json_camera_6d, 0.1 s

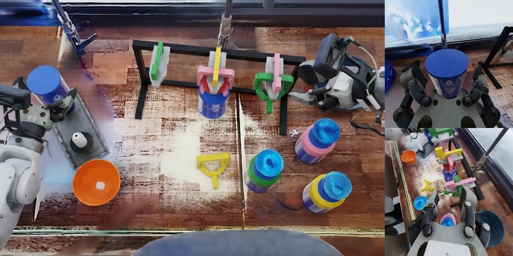R 210 -87 728, -77 -12 62, 41 -84 35, 50. L -336 -107 863, 19 -91 37, 98 18 -5, 113. Camera 893, 0 -38 -92
{"right": {"position": [0.210, -0.087, 0.728], "rotation": [-0.482, -0.526, -0.701, 0.412, -0.842, 0.348], "gripper": 0.050}, "left": {"position": [-0.336, -0.107, 0.863], "rotation": [0.018, -0.369, -0.929, 0.982, 0.182, -0.053], "gripper": 0.113}}

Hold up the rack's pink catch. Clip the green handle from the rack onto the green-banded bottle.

{"right": {"position": [0.211, -0.087, 0.728], "rotation": [-0.481, -0.525, -0.702, 0.411, -0.842, 0.349], "gripper": 0.050}, "left": {"position": [-0.336, -0.107, 0.863], "rotation": [0.018, -0.373, -0.928, 0.982, 0.182, -0.054], "gripper": 0.115}}
